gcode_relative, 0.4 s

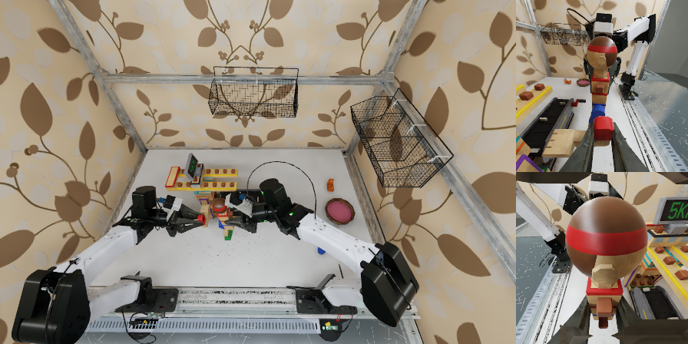R 207 22 234, 4 93 -36, 100 -5 -1, 31. L 202 118 227, -2 -100 -5, -100 2 6, 23. Camera -112 -76 867, 63 1 -78, 1 -100 0

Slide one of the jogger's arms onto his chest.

T1 G91 G1 X0.0 Y0.0 Z0.0 A0.0 B0.0 C0.0 S6.1
T2 G91 G1 X-1.5 Y-15.5 Z2.5 A-0.1 B0.0 C-1.1 S0.0
